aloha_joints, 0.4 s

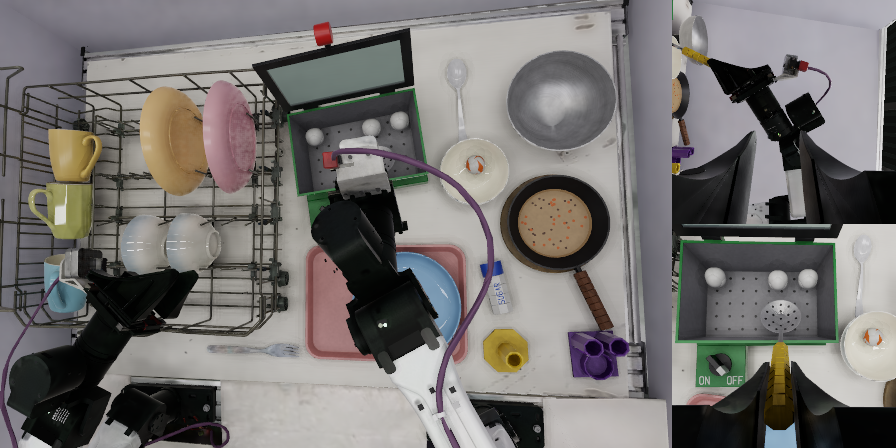R joints 30 87 74 -25 18 12, 393 -135 232, 81 10 -58, 14 -99 3, 16. L joints -22 46 33 15 15 -98, 269 112 339, 80 -60 2, 7 12 99, 33. Camera 288 -206 876, 8 19 -98, 0 -98 -19
[-0.384, 0.811, 0.577, 0.256, 0.264, -1.717, 0.37, 0.517, 1.518, 1.300, -0.441, 0.316, 0.201, 0.18]

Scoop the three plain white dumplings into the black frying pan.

[-0.384, 0.811, 0.577, 0.256, 0.264, -1.717, 0.37, 0.479, 1.649, 1.449, -0.487, 0.258, 0.214, 0.00]
